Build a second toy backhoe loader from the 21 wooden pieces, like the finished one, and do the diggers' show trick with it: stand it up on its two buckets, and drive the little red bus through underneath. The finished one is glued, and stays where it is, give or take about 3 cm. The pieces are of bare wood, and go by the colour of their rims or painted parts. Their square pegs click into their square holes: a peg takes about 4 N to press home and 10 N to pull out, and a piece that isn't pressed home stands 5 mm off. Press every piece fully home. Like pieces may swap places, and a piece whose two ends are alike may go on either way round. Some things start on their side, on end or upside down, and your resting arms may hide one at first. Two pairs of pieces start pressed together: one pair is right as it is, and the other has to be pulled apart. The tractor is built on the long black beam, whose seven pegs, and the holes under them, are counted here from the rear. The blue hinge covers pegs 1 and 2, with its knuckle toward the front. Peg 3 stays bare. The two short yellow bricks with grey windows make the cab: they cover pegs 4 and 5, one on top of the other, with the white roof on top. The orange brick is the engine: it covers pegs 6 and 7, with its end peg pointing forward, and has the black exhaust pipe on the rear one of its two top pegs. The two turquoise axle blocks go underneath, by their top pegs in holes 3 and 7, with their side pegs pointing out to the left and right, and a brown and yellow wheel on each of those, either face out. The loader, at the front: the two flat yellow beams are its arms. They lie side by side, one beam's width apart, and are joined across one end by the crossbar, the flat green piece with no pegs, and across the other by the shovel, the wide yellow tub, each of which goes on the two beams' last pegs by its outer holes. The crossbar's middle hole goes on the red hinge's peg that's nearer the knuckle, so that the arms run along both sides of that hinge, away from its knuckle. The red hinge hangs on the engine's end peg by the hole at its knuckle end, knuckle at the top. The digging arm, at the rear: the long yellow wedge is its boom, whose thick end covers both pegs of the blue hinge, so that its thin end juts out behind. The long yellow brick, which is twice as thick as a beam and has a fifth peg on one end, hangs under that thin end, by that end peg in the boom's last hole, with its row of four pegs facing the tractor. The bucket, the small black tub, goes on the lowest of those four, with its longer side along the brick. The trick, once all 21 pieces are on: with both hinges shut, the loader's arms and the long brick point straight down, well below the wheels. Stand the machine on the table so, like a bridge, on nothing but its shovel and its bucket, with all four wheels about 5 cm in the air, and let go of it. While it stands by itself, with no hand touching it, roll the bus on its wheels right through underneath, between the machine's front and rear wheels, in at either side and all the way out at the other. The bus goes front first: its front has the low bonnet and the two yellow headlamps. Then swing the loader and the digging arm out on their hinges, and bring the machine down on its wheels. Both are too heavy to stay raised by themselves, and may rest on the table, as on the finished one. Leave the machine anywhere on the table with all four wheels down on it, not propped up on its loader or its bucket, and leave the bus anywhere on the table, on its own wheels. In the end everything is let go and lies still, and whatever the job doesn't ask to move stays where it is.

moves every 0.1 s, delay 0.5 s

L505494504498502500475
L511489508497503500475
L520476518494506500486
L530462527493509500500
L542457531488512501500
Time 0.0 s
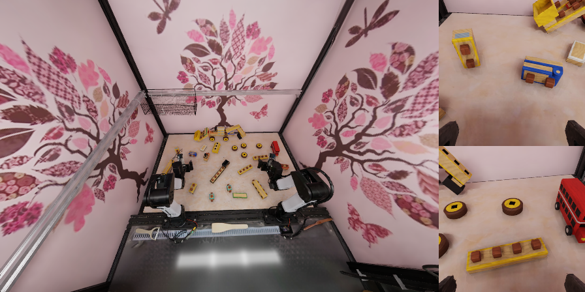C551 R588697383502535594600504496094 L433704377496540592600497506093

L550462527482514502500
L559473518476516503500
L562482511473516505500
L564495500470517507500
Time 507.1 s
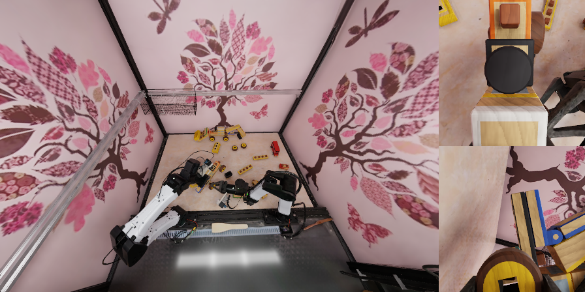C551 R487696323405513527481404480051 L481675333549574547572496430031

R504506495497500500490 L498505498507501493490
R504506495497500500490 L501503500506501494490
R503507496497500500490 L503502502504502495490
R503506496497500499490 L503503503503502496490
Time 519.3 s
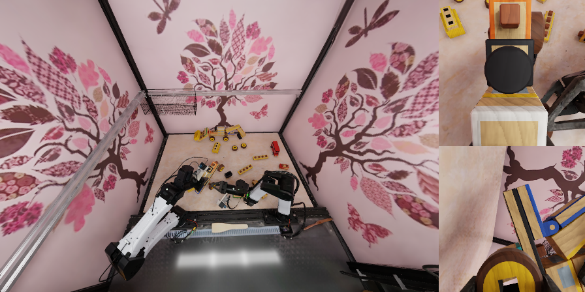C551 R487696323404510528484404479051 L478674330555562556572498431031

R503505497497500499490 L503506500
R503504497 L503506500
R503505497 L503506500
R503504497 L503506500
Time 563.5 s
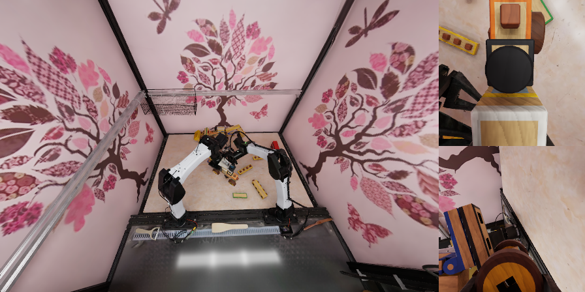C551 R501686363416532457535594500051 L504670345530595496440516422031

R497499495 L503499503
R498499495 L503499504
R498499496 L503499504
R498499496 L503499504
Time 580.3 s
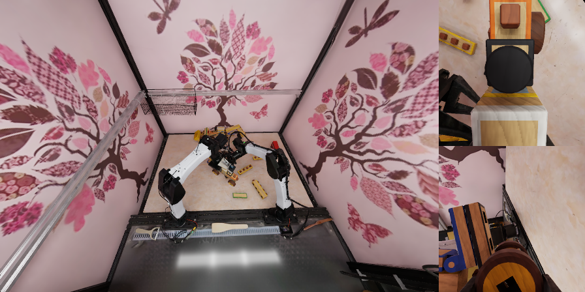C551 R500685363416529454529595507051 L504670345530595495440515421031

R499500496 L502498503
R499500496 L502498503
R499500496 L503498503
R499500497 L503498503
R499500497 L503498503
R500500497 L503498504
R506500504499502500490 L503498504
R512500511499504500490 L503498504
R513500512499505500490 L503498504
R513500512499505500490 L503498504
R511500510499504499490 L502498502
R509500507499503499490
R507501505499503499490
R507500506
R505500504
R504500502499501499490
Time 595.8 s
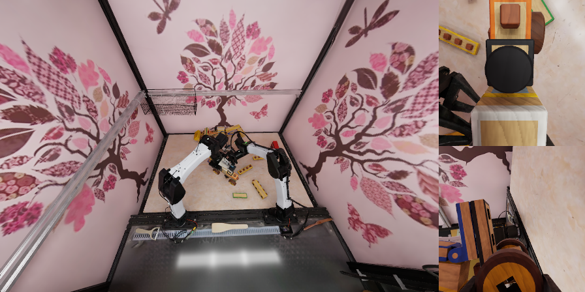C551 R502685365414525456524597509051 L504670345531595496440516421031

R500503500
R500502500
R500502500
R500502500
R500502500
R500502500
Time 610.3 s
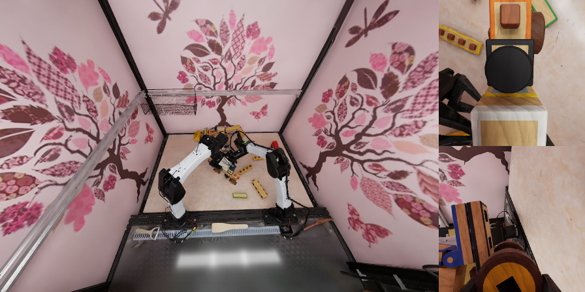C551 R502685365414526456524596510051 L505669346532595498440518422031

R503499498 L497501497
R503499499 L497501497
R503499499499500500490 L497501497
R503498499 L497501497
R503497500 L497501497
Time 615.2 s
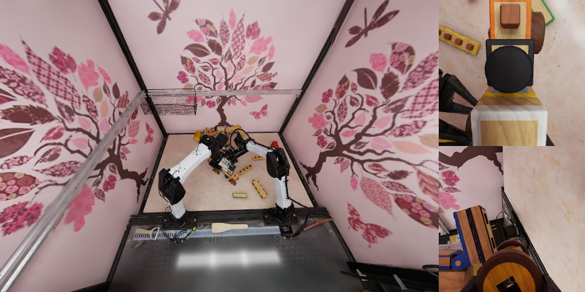C551 R502684366416532455535594502051 L504670345531595497440517422031

R503503500498501498490
R502502501
R502502501
R502502501
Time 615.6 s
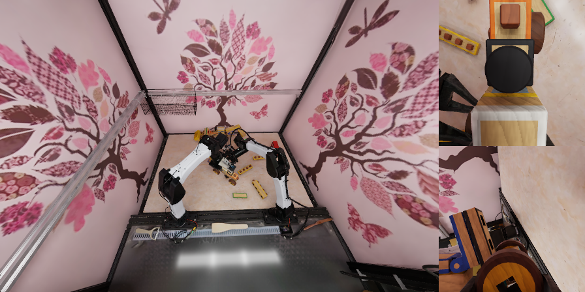C551 R503685366417533456537593500051 L504670345531595497440517422031

R502502501
R502502501
R502502501
R502502500
R502502500
hold
R500501497
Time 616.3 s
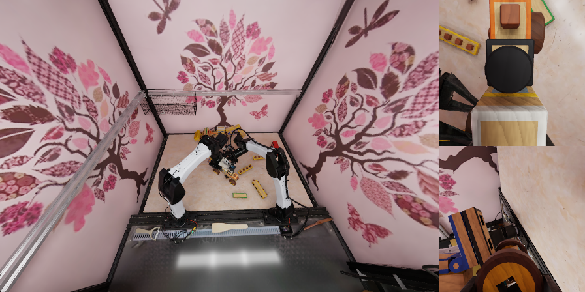C551 R503685366417533455538593499051 L504670345531595497440517422031

R498502494500502499490
R499502495
R499499495
R498489498504500502490
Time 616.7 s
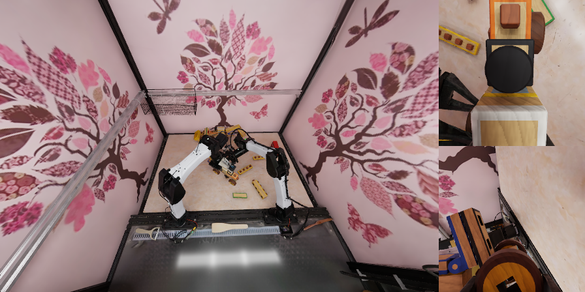C551 R503685366417534456539592498051 L504670345531595497440517422031

R498487498504500503490
R499487496504500502490
R499487496504500502490
R499487495504499502490
R499486495504499502490
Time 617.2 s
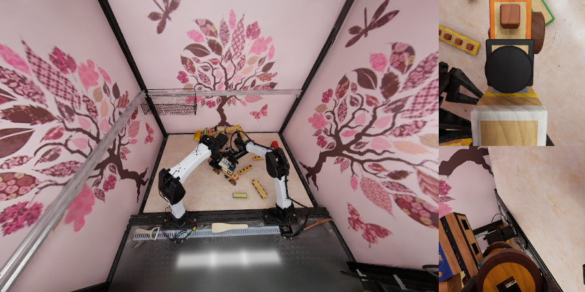C551 R503689366417535456541591494051 L504670345531595497440517422031

R499486495504499502490
R499486496504499503490
R499486496504499503490
R499486496504499503490
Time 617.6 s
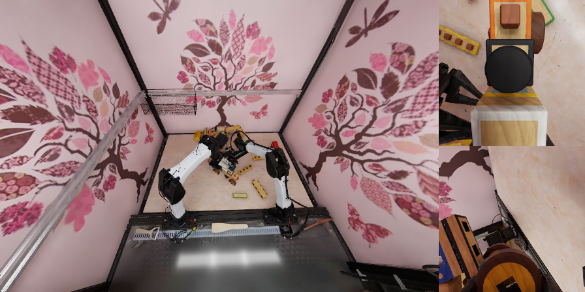C551 R503690366417535456542591493051 L504670345531595497440517422031

R499486496504499503490
R499486496504499503490
R499486496504499503490
R500487496504499502490
R500491497503499502490
R500497498
R500502498
R500502499
R500502499
hold
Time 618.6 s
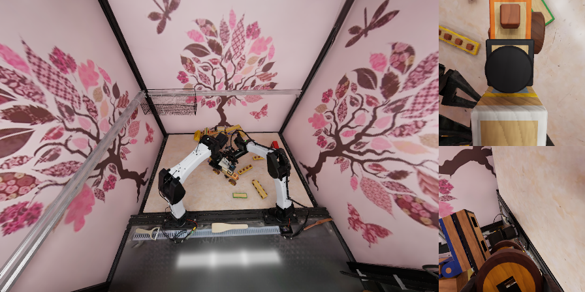C551 R503686365417535457540592497051 L504670345531595497440517422031

hold
hold
hold
hold
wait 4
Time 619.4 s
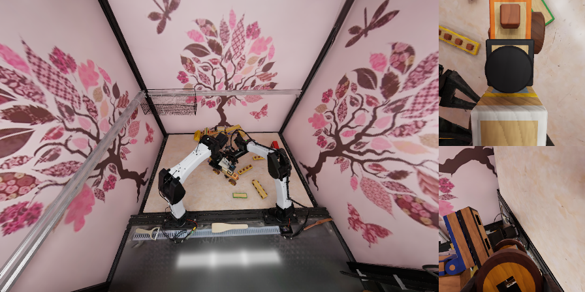C551 R503686365417535457540592497051 L504670345531595497440517422031

hold
R499500499
R498500497
R497500497
R497499497499499500490
R496496498
R496495498
R496495498500499500490
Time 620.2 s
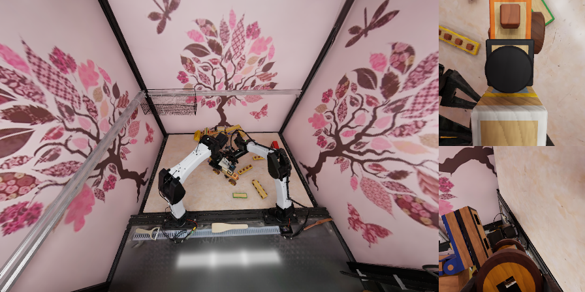C551 R503686365417535457540592498051 L504670345531595497440517422031

R496495497
R495495497
R495495496500498500490 L501499502
R494495496 L502499502
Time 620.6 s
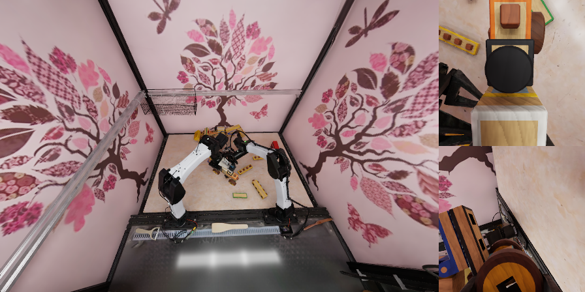C551 R502687363417535456540592498051 L504670345530595496440516421031

R494495495 L502499502
R494495497 L503499503
R495495498 L503498504
R496495499 L503497505502500498490
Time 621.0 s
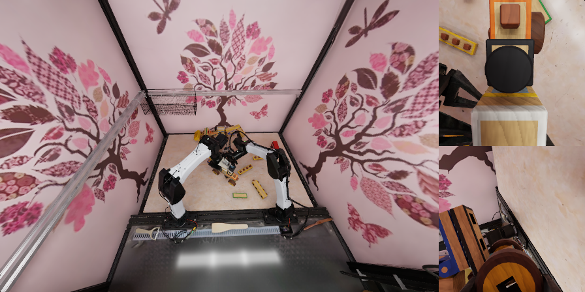C551 R501687363418535455540592498051 L504670345530595495440515421031

R497495499 L504497505502500498490
R497495499 L504497504502500498490
R497495499 L504497504503501498490
R497495499 L504497504502500498490
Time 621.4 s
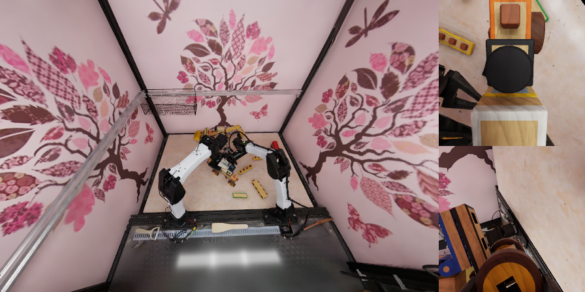C551 R501687362418535455540592499051 L503670344529596494440514421031

R497495499 L504497505503500498490
R497495499 L504497505502500498490
R497495499 L504497505503500498490
R497495499 L504497505503500498490
R497495499 L504497505503500498490
R497495499 L504497505503500498490
R503495507500502500490 L504497505503500498490
R510495514500504500490 L504497505503500498490
R512496515500505500490 L503497505502500498490
R513497514500505500490 L502498503
R510498511500504500490 L501498501
R508498509
R508498508 L497499497
R508498508 L497500496
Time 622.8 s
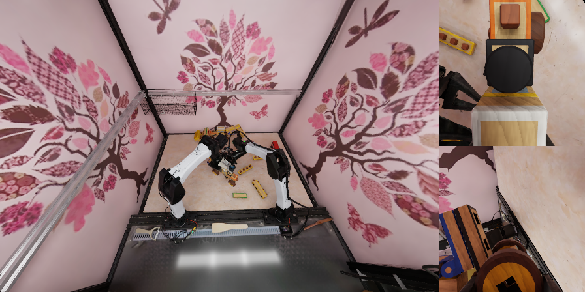C551 R501686363418535455540592498051 L504670345530595496440515421031

R506498507 L497500496
R504498505500501500490 L497500496
R504498504 L497500496
R503498504 L497500496
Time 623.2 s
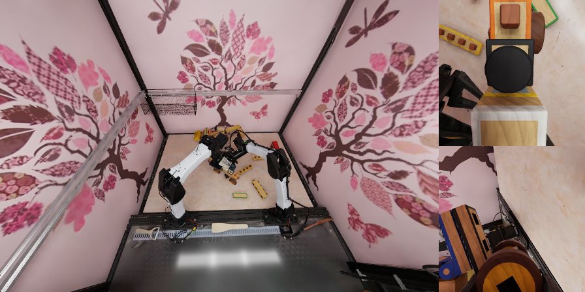C551 R502686364417535456539592498051 L505670346532595498441518422031

R504499504 L497500496
R504499505 L497500496
R504499505 L497500496
R504499505 L497500496
R504499505 L497500496
R504498505 L498499497
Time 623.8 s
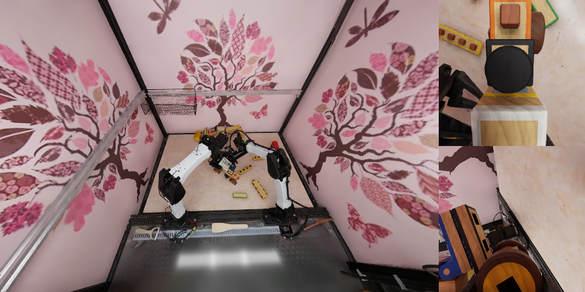C551 R502686364417535456540592497051 L505670346532595498440518422031

R504499504
R502499503
R502498503 L501498501
R502498503 L502498501
R503499503 L502498501
R503498503 L502498501
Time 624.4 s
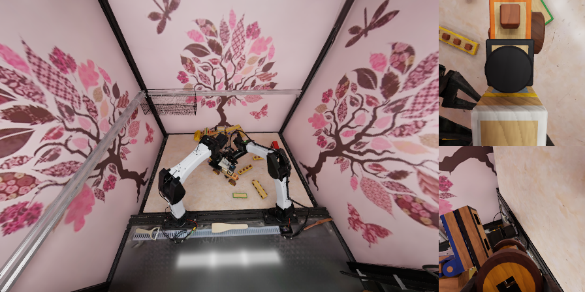C551 R502686364417535456540592497051 L504670345530595496440515421031

R502499503 L502498501
R502498503 L502498501
R502498503 L501498502
R502498503 L501498502
R502499503 L501498502
R503499503 L502498501
R503499503 L502498501
R503499503 L502498501
R502498503 L501499501
R502499503 L501499501
R502498503 L501499501
R502499503 L502499501
R502499503 L502499501
R502499503 L502499501
R502498503
R503499503 L501499501
R502499502
R502499503
R502499502
R502499502
R502499502
R501499501
R500499500
R500499499500500500490
R499499498
R498499497500499500490
R498499496
R497499496
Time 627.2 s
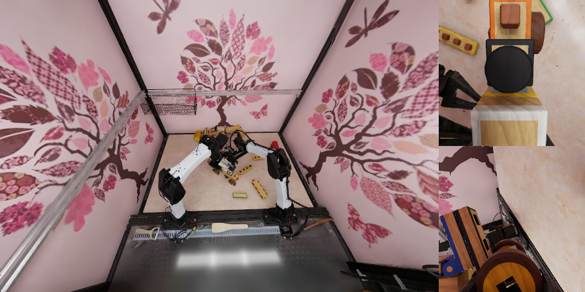C551 R502686364417535456540592497051 L504670345530595496440516421031

R497499496500498500490
R497499495
R496499494
R495499494
R494499493
R495499494
R496499495
R496499495
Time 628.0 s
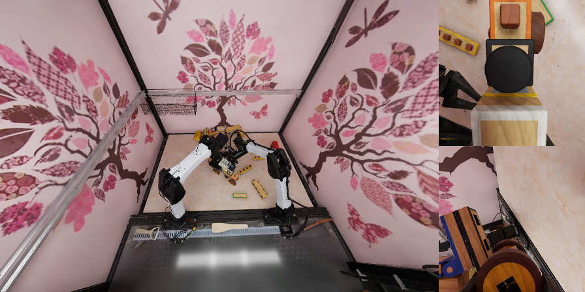C551 R502686364417535456540592497051 L504670345531595496440516422031

R496499495
R496499495
R496499495
R496499495
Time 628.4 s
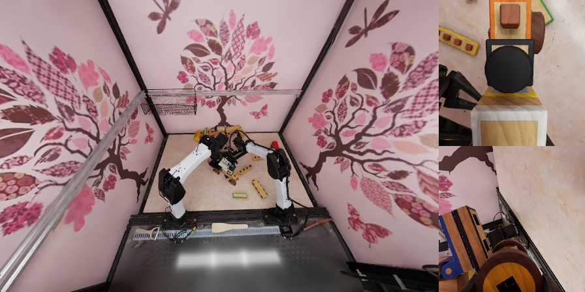C551 R501686363417535456540591497051 L504670345531595496440516422031

R496499495
R497499496
R498499497 L502499501
R499498498 L502499502
R499498498 L502499502
R499498498 L502499503
R499498498 L502499503
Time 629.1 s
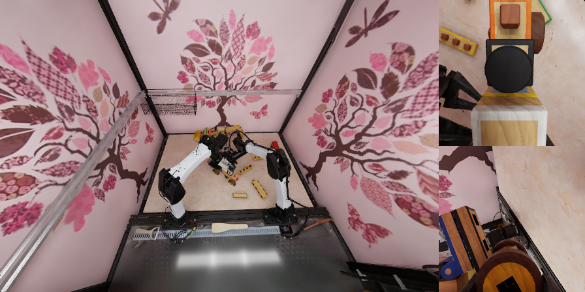C551 R501686363418535455540591497051 L504670345530595495440515421031

R499498498 L502499503
R499498498 L502499503
R499498498 L502499503
R499498498 L502499502
R499498499 L502499502
R500498500
hold
R501498500
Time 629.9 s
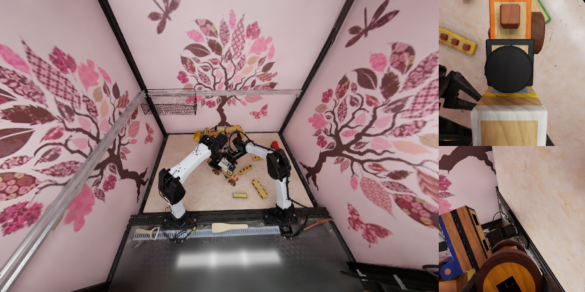C551 R501686363418535455541591497051 L504670345530595495440515421031

R496500493498499502490 L504496508504501497490
R491502485496500504490 L507492514508502495490
R488502478494498504490 L511486519512503493490
R485502474492495503490 L517481525516505491490
R484501475491493503490 L519477531519505489490
R485501472490492503490 L523474537523506487490
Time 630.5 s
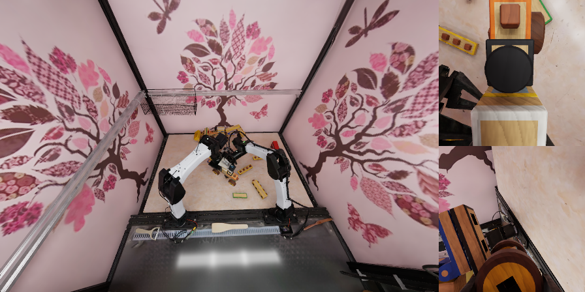C551 R500686362418536455541591498051 L504670345530595496440515421031

R486501474491492503490 L524474538523505487490
R487501475491492503490 L525474538523505487490
R497500494496498502490 L516488522513502492490
R507499514500503502490 L507501506504500498490
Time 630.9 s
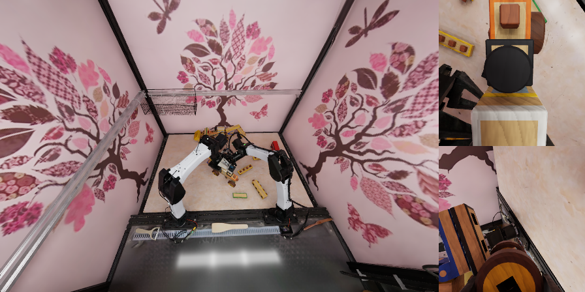C551 R499687360417535456540592497051 L503670343530595493440513421031

R507499513500503502490 L507501507504500498490
R506500511 L506501509504499498490
R504501507 L505501508504499498490
R502501505 L503501506503500499490
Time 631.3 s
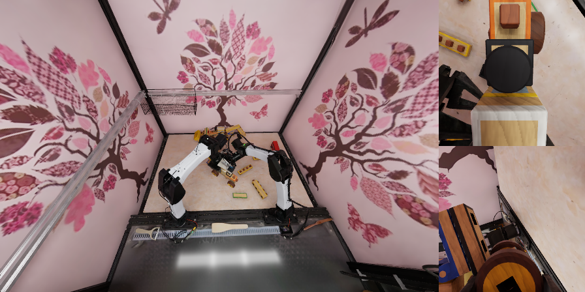C551 R499687359417534456540592497051 L503669343529595492439512421031

R502501505 L503501506503500499490
R502502505 L503502506503500499490
R502502505 L503502506503500499490
R502502505 L503502506503500499490
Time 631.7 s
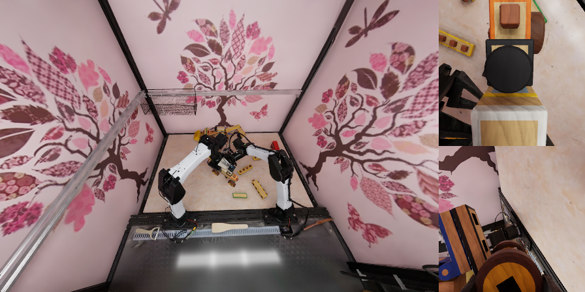C551 R500686361416533457539592496051 L503669344530595494440514421031

R502502505 L503502506503500499490
R502502505 L503502506503500499490
R502502504 L503502505
R501502503 L502501504
L501501502
R499502499
R499502499
R499502499
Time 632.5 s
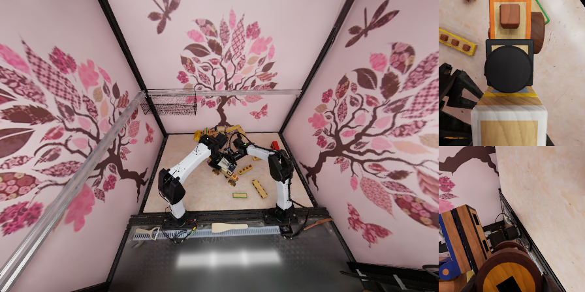C551 R500686362416533458538592496051 L504669345531595495440515421031

R499502499
R499502499
R499502499
R498502499
R498501499
R498501499
R491502484496495500490 L507491513508502496490
R483503468493490500490 L514481526515504491490
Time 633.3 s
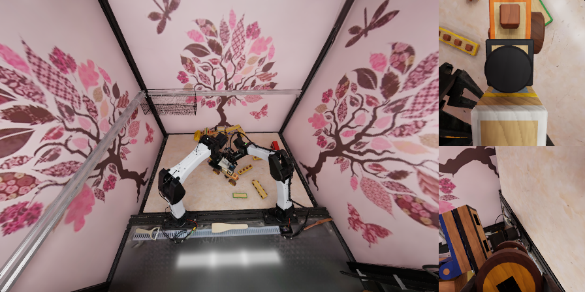C551 R501686362415534458538592496051 L504669345531595496440516421031

R480502458491491502490 L519474533520505489490
R478500450490492503490 L523466540525506486490
R482499454491494503490 L526466541525506485490
R485497460493494501490 L527466544527506484490
R485496466495493501490 L529465548528505484490
R486496467495492500490 L529465550529505483490
R487497470495489499490 L530465549528505483490
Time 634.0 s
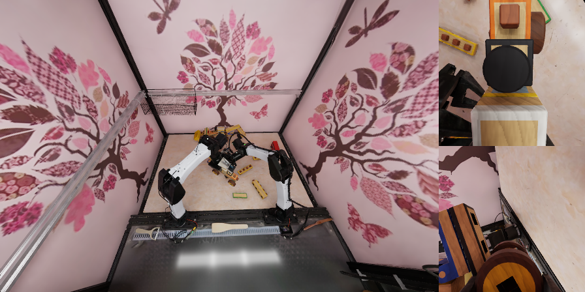C551 R499687360416532457537593496051 L503670344530595495440515422031

R487499474494486498490 L530465549528505483490
R487501477494482497490 L530465549528505483490
R488506477493480497490 L531467549527505483490
R492507470492483497490 L532468544526507483490
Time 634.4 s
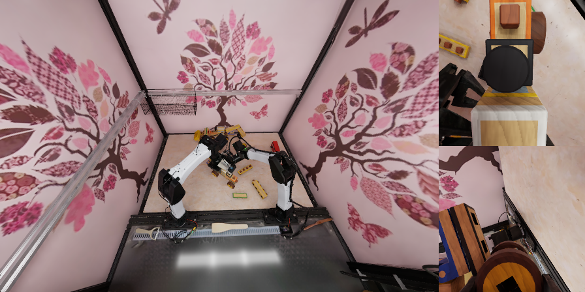C551 R498687358414529458536593492051 L503670342528596492438512422031

R496508464491487497490 L534468538525510484490
R497508463491490497490 L535468537524511483490
R494508465491491497490 L534468538525510484490
R492506463492495498490 L532469540526510484490
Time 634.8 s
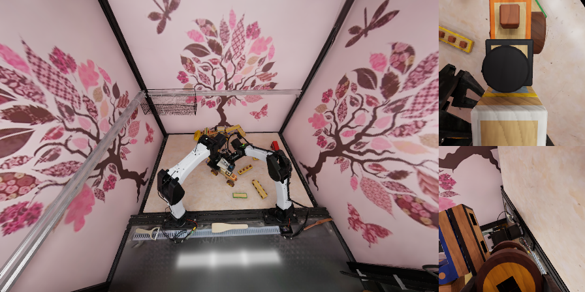C551 R496686361418532453538593497051 L501669345529596497442515420031

R490504460492498499490 L532469540526510485490
R502502485498504498490 L520486521513507492490
R512498514505510495490 L506503505502502499490
R508498517505507495490 L506503509504501499490
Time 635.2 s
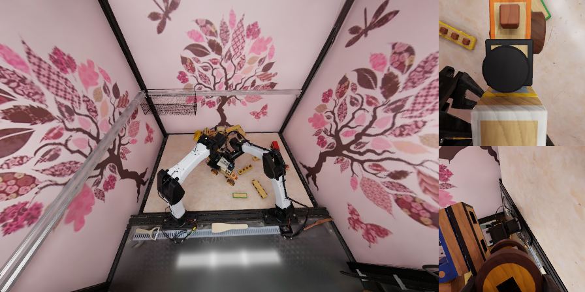C551 R496686360420531449537593498051 L502669345530595496443514419031

R508499513504505496490 L506502508503501499490
R504500506503503496490 L503501505
R502500503502502496490 L501501502
R502500502502502496490 L501501502
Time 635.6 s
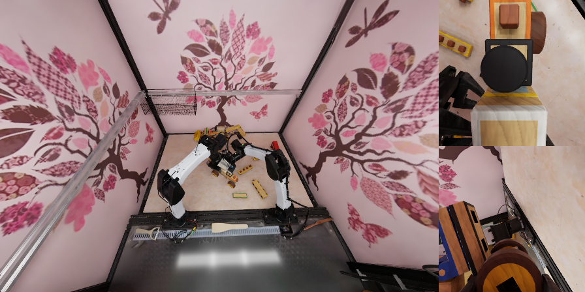C551 R498686358417529452536593494051 L503669343530595494440513421031

R503500502502502497490 L501501502
R503500503503502497490 L501501502
R503500502502502497490 L501501501
R503500502502502496490
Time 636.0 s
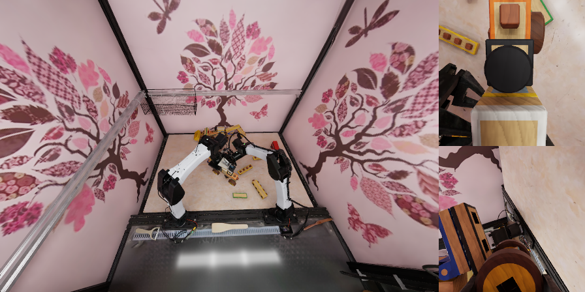C551 R500686361416530455536593494051 L504669345531595497441517421031

R503500501502502496490
R503500501502502496490
R503500501502502496490
R503500501502502497490
